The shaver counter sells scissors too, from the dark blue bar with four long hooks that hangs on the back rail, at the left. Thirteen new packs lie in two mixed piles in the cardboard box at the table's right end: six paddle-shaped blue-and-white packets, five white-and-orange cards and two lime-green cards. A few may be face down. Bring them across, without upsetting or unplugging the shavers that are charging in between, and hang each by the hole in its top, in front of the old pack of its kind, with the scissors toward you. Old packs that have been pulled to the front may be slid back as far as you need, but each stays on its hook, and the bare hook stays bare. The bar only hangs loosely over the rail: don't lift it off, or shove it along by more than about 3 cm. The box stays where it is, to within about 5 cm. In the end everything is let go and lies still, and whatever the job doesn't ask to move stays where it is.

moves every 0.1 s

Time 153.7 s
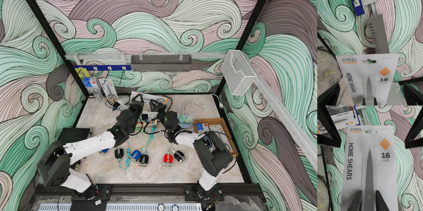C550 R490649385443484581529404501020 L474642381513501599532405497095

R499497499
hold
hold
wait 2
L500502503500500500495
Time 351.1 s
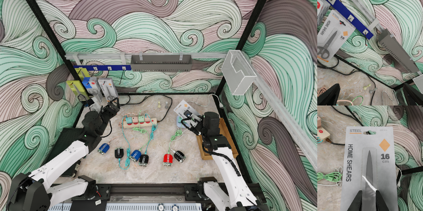C550 R551662362480551584566444549020 L438642377514505599570429493095

R480459518519491494500 L522504482497500485500
R474458519520489494500 L531504479497502483500
R480461517518492495500 L521504483498501487500
R479462518519492495500 L520503488498499486500
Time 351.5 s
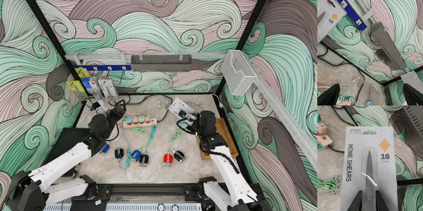C550 R544659364474545585559437551020 L449642372520504598561421491095

R476462518521491495500 L523502492498498484500
R470463519522490495500 L534502494498499482500
R467467520523489495500 L536499501498498481500
R464472520523489495500 L533492508500495479500
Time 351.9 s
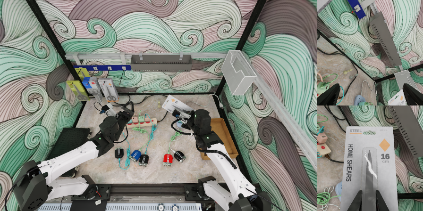C550 R534654368466535587549427548020 L462645371522506597549413494095

R467476519522490496500 L527488511501494480500
R464476519524491496500 L520489514501494482500
R462473520526491497500 L514490516501493485500
R465472518525492497500 L508491515501494488500
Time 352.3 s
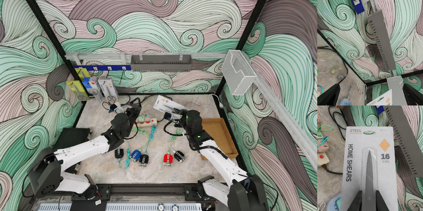C550 R522656373457526587538418543020 L471644376518503598537407496095

R465470518526492498500 L504493512501495491500
R463468518528493499500 L500495511501496494500
R464470517527493500500 L498495509500497496500
R462472516527494500500 L497495508500497497500
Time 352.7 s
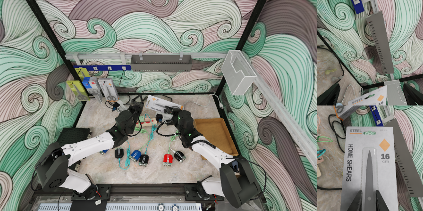C550 R512656377451516586532412534020 L474643379516502599533406496095

R464469516527495501500 L495496506500497498500
R464467515527496501500 L495498505
R475465512523497503500 L494501504
R480458511523498504500 L494500503
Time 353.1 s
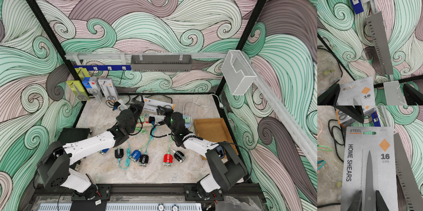C550 R500659381445506583525406524020 L474642381515501599532405496095

R482456510522499505500 L494500503
R480460510521499505500 L493499503
R482466508518499504500 L493499503
R486469507516499504500 L494499503
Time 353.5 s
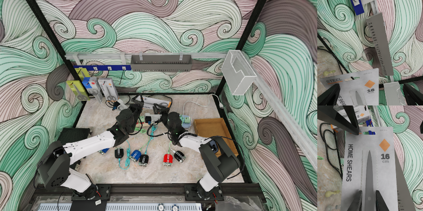C550 R494656383443497582525404514020 L473642381514501599532405497095

R489468507515500505500 L496499501
R493469506513500505500
R493471505512500505500
R492472505512500504500
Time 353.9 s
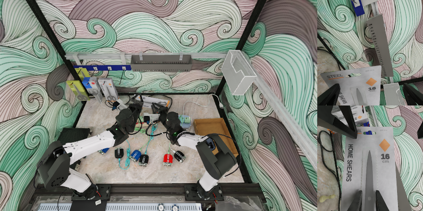C550 R492655384442493581525404510020 L473642382514501599531405497095

R490473506512499504500
R490475505512499504500
R493475504511500504500
R495475502510500504500
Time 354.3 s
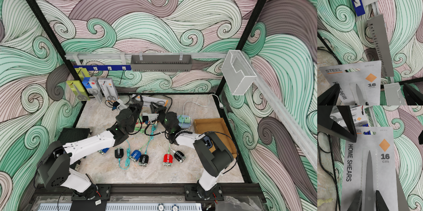C550 R490655385442491581524403507020 L473643382514502599532405498095

R497474502509500505500
R498474503509500505500
R498475503508500505500 L500498500
R498476503508500505500 L500498500
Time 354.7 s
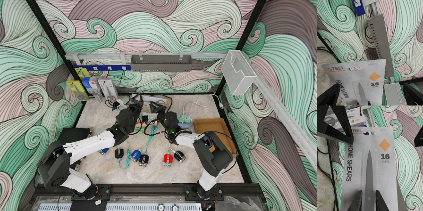C550 R490653385442488580526403504020 L473643382514502599532405498095

R499479502507500504500
R500487501505500502500
R500495500
hold
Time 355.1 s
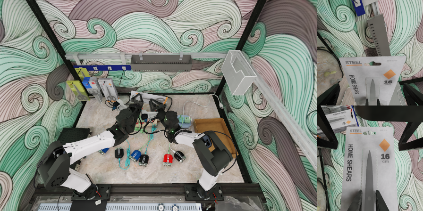C550 R489648385442482580529404499020 L473643382514502599532405498095

hold
hold
hold
hold
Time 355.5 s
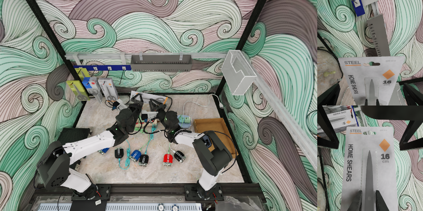C550 R489648385442482580529404499020 L473642382514502599532405497095

hold
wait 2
L500501503500500499495
L500501506500499498495
L501501506499499498490
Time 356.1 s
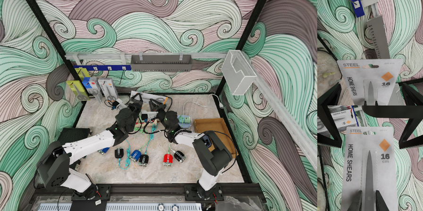C550 R489648385442482580529404499020 L472641382513501599531405497090

L503504507499499498490
L504508508498499499490
L503513509498499501490
L504515509497499501490
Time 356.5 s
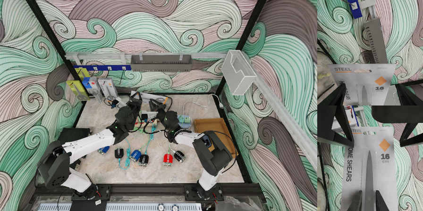C550 R489648385442482580528404499020 L472639383512500599528404496075

L504515507497500502490
L504513505498500501490
L504512504498500501490
L504513504498500501490
